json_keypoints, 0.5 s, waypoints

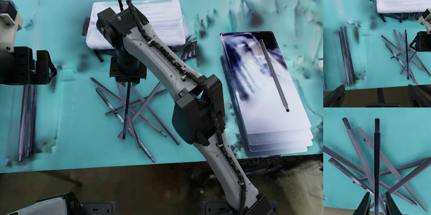R 376 93 100, -1 11 -99, 0 -99 -11, 24. L 280 272 303, 45 -3 -89, 1 -100 3, 93. Camera 3 -1 709, 43 -1 -90, 0 -100 1
{"right": {"points": [376.8, 79.9, 219.6, 376.1, 115.0, 102.8, 376.0, 71.5, 97.9]}, "left": {"points": [225.1, 274.9, 410.3, 280.0, 215.1, 305.4, 279.2, 328.2, 301.5]}}

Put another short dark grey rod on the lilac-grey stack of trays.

{"right": {"points": [379.3, 83.2, 215.6, 380.4, 118.3, 98.7, 380.1, 73.5, 93.9]}, "left": {"points": [225.1, 274.9, 410.4, 280.0, 215.1, 305.5, 279.2, 328.2, 301.6]}}
